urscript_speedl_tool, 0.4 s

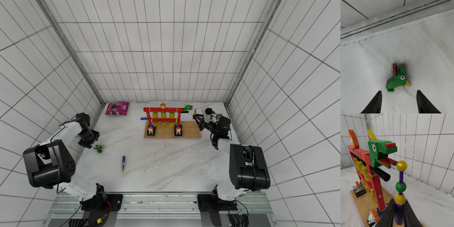R 154 591 473, -70 3 71, 71 3 70, 14. L -506 719 351, -20 98 6, 27 0 96, 51. Camera 794, -1 77 64, 100 1 0

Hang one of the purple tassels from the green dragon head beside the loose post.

speedl(in_tool([0.002, -0.001, 0.006, 0.00, 0.00, 0.00]), a=5) # right
rq_move(255) # right
speedl(in_tool([0.000, 0.000, 0.000, 0.00, 0.00, 0.00]), a=5) # left
rq_move(113) # left
